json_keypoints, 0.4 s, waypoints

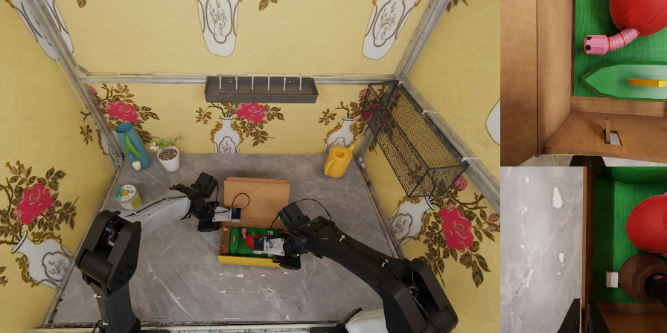R 215 -116 69, 1 39 -92, 100 -6 -2, 6. L 345 76 56, 8 -37 -92, -99 6 -11, 0. Camera -68 -16 845, 66 -2 -75, -2 -100 1
{"right": {"points": [213.9, -162.6, 179.7, 202.2, -115.4, 69.3, 227.9, -117.0, 68.9]}, "left": {"points": [335.3, 121.2, 167.3, 335.3, 77.0, 55.3, 355.2, 75.9, 57.5]}}

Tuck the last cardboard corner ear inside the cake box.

{"right": {"points": [213.2, -163.2, 184.5, 194.7, -116.4, 73.8, 234.4, -118.6, 73.3]}, "left": {"points": [325.8, 139.4, 184.0, 328.2, 94.8, 72.1, 348.0, 93.6, 74.8]}}
